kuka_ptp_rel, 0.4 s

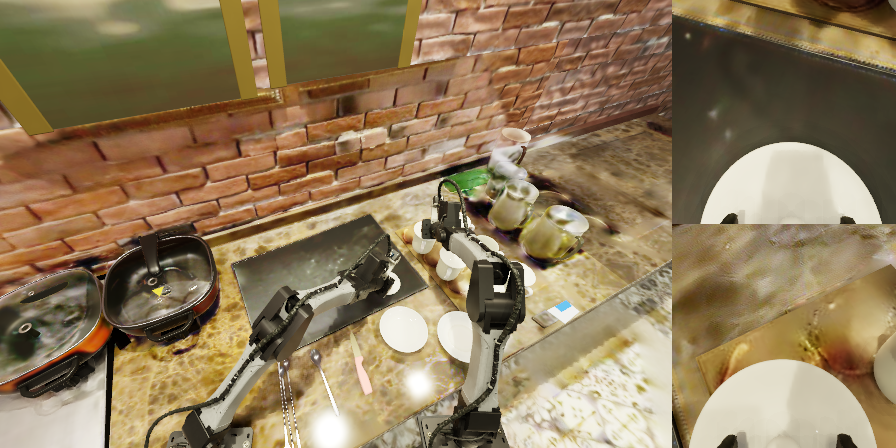R joints -5 124 97 -12 0 0, 598 -357 132, 76 -6 -64, -7 -100 0, 45. L joints -49 145 114 -9 0 1, 440 -185 48, 51 -56 -65, -75 -66 -1, 46. Camera -109 25 900, 69 -4 -72, -4 -100 1

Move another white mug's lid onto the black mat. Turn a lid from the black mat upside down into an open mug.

R: PTP_REL {A1 -0.07, A2 0.12, A3 0.33, A4 -0.13, A5 -0.05, A6 -0.04}
R: GRIP(45.3)
